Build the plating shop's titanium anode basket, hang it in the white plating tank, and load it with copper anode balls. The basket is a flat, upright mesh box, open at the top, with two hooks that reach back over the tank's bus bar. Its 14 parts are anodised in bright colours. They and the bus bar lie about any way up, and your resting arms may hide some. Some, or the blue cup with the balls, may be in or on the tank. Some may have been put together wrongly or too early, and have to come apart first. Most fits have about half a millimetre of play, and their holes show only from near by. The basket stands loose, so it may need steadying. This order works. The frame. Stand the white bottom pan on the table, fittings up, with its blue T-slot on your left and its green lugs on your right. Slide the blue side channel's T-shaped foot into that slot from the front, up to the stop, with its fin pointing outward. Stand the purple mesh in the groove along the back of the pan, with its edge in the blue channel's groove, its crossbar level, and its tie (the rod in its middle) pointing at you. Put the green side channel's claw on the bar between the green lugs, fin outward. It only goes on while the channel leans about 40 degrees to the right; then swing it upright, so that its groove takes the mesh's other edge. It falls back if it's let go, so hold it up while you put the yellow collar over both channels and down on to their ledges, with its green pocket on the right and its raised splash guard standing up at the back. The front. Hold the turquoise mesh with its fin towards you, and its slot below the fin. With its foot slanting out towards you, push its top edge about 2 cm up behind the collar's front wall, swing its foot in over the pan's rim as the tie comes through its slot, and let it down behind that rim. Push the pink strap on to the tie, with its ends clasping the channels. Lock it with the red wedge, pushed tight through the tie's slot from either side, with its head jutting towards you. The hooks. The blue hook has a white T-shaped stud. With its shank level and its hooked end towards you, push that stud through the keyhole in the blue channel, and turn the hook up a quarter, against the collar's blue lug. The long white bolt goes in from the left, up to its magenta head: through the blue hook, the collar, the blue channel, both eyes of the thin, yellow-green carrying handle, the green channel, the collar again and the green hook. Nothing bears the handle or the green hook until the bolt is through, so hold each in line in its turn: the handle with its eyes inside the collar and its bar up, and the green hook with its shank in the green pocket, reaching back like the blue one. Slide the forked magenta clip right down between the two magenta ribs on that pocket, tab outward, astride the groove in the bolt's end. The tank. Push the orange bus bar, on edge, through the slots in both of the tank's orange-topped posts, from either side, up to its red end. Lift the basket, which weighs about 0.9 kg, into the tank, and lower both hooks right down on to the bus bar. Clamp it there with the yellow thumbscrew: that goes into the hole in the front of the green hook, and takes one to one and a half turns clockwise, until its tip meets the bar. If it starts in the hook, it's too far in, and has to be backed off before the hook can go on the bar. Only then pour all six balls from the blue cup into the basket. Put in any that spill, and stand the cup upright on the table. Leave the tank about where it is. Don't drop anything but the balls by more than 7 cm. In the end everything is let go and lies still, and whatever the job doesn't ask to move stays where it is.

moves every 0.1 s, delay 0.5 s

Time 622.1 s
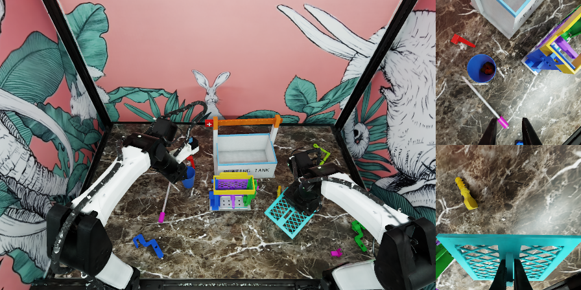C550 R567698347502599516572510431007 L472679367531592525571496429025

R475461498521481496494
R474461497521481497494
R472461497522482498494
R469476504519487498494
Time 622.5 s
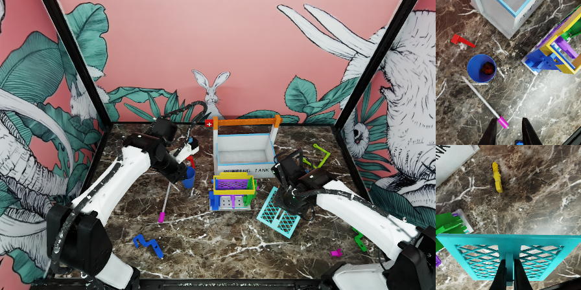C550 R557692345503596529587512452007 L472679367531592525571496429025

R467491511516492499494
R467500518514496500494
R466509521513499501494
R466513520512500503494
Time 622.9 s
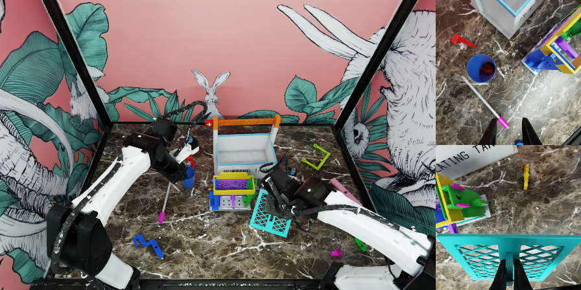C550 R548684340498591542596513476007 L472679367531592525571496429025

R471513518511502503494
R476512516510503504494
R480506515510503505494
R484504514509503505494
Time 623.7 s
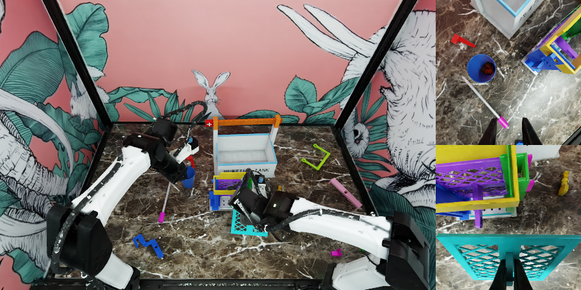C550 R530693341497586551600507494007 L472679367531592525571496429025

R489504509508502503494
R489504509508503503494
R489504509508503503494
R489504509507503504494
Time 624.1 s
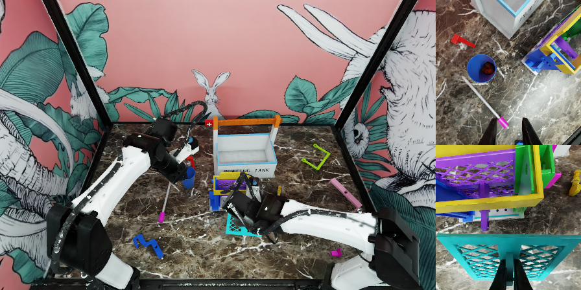C550 R526697341497585553600507494007 L472679367531592525571496429025

R490504509507503504494
R490503509507502504494
R490504509507502503494
R490504509508502503494
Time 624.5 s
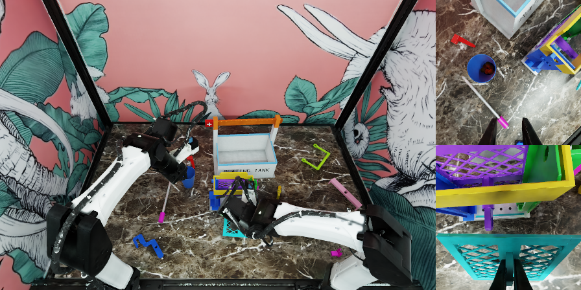C550 R524701341497584554600507496007 L472679367531592525571496429025

R490504509508502503494
R490504508508502503494
R489501512507502503494
R488501515507503504494
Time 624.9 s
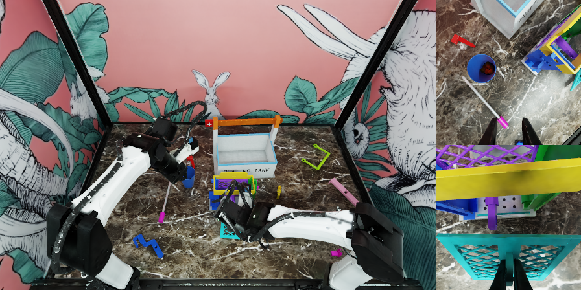C550 R522704341497584555600507496007 L472679367531592525571496429025

R488500516506503505494
R488495518505503505494
R489489520505503506494
R489488520505503507495
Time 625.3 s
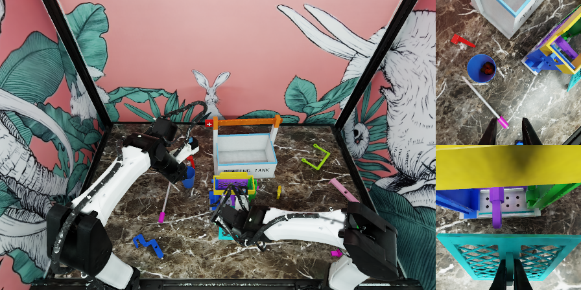C550 R520706340497582557600505498007 L472679367531592525571496429025

R490489517505503507495
R491490513505502506494
R490490511504501506494
R490490511504501506495
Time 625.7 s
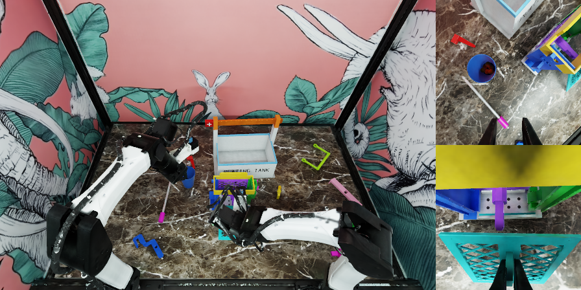C550 R519707341499582558600503498007 L472679367531592525571496429025

R490490511504501506495
R492491510504501505494
R494493507503501503494
R498496504
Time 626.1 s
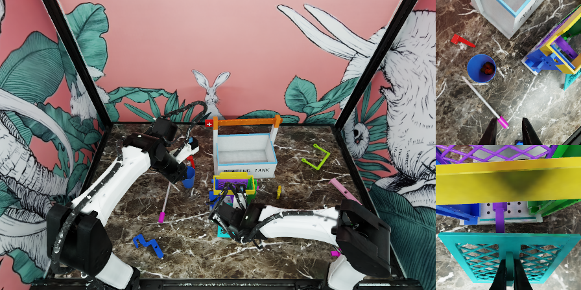C550 R519707343499581558600504497007 L472679367531592525571496429025

R500497502
R502499501
R502499501
R502499501
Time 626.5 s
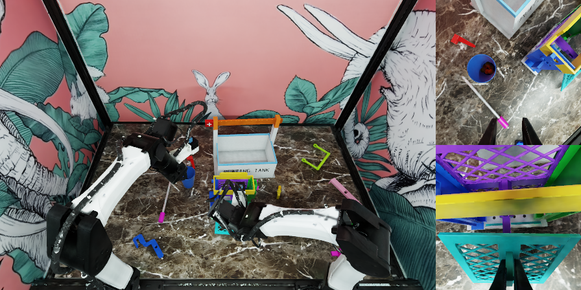C550 R517705345496580560600508496007 L472679367531592525571496429025

R502499501
R502500501
R502500500
R502501500
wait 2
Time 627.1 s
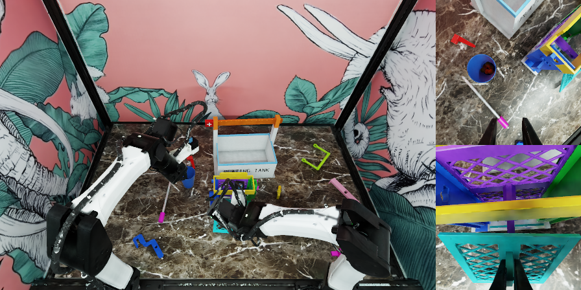C550 R516705346495579561599510496007 L472679367531592525571496429025

hold
hold
hold
hold
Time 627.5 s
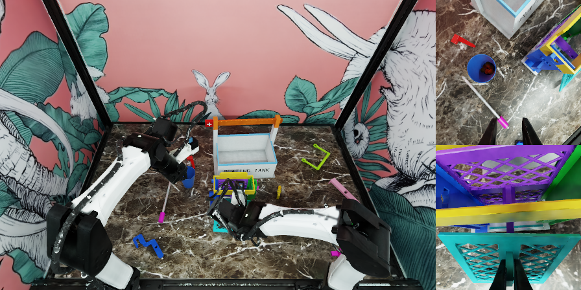C550 R516704346495579561599509496007 L472679367531592525571496429025

R501499502502500500494
R501498505504501500494
R501497507505501500494
R500497506504501501494
R500499504503500501494
R499500502
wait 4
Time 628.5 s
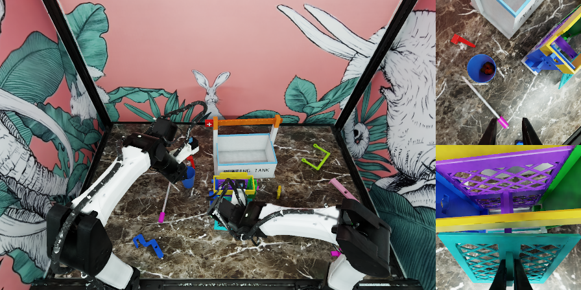C550 R517704347497577564600508495007 L472679367531592525571496429025

hold
hold
hold
hold
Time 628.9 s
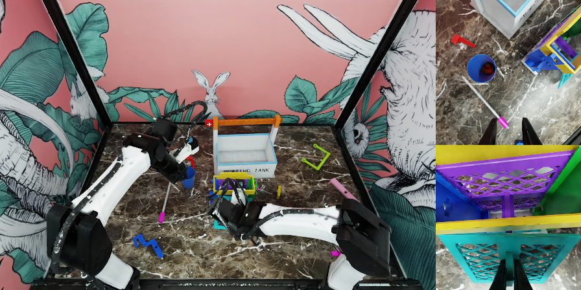C550 R517703348496576564600509496007 L472679367531592525571496429025

hold
R500498500
R500496501
R500495502
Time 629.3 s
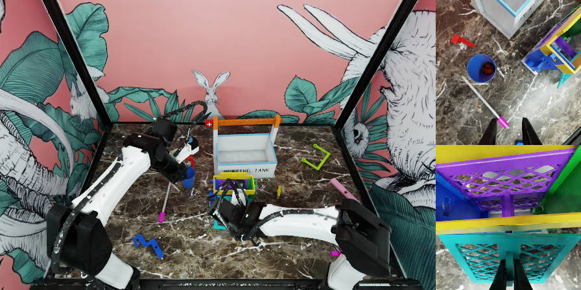C550 R517704348496576565600509496007 L472679367531592525571496429025

R500493503
R500492504
R500491504
R498490503
R496491502
R494491502
R493491502
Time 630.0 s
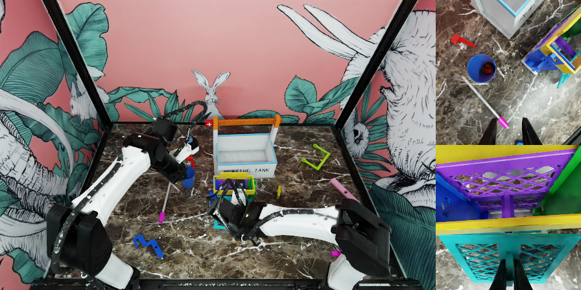C550 R517704348496576565600509496007 L472679367531592525571496429025

R494491502500499500494
R496492502500498499494
R498492503500497497494
R499492503500496496494
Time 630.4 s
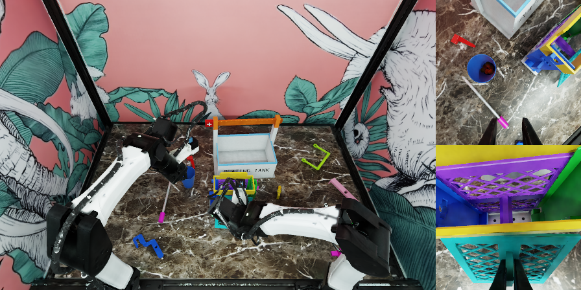C550 R517704349497576565600508496007 L472679367531592525571496429025

R499492504500497497494
R499491504500497497494
R499491504500498497494
R499490504500498497494
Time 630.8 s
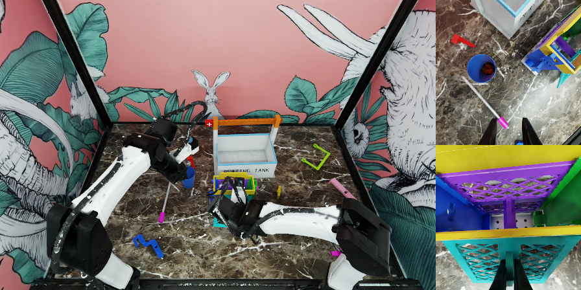C550 R516703349496576565600508497007 L472679367531592525571496429025

R499490505500498498494
R500491505500498498494
R500492504
R499492502
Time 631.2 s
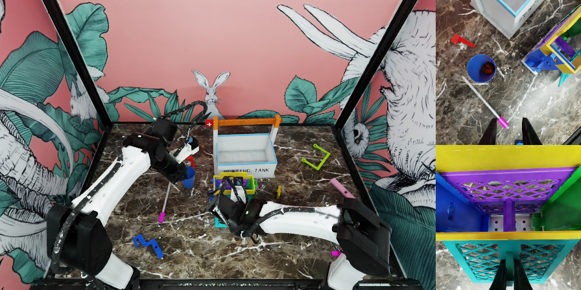C550 R517702350497576565600504500007 L472679367531592525571496429025

R498492502
R498492502
R498493502
R499496501
